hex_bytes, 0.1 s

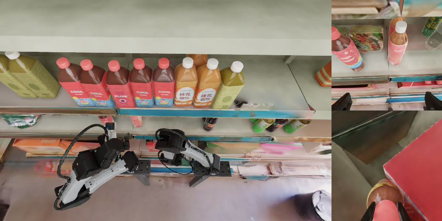R 143 1064 372, 46 38 80, -64 77 1, 29. L -233 737 295, 5 54 84, 100 -2 -4, 93. Camera 1297, 0 86 51, 100 0 0

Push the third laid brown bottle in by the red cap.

800800800800800800FFF800800800800800800000
